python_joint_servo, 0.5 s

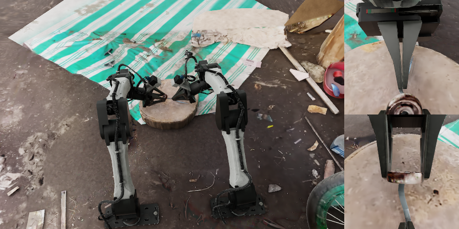R joints 6 145 127 -70 -61 -86, 477 -3 97, -7 87 -49, 100 7 -2, 1. L joints 1 138 114 -64 69 87, 473 53 119, 3 -93 -37, -100 -4 0, 30. Camera -128 44 878, 55 -3 -83, -8 -100 -2
right.servo_j([0.107, 2.531, 2.225, -1.225, -1.062, -1.506])
right.gripper.move(0.001)
left.servo_j([0.022, 2.411, 1.997, -1.117, 1.196, 1.523])
left.gripper.move(0.030)

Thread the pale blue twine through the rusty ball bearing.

right.gripper.move(0.000)
left.servo_j([0.013, 2.430, 2.018, -1.128, 1.196, 1.531])
left.gripper.move(0.000)
